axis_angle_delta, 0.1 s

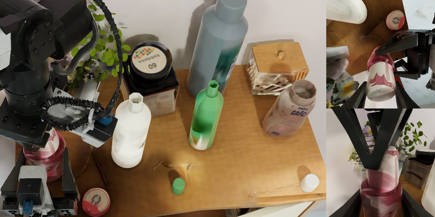R 259 231 71, 93 32 19, 33 -95 1, 61. L 267 236 135, -1 3 -100, -100 -4 0, 47. Camera -9 13 759, 51 9 -85, 29 -95 8

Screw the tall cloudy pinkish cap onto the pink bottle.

right position: 0.1 -0.2 0.0; rotation: 0.60 0.05 -0.80 1.3; gripper: 7.5
left position: -0.1 -0.2 -0.1; rotation: -0.35 0.23 0.91 2.2; gripper: 6.4
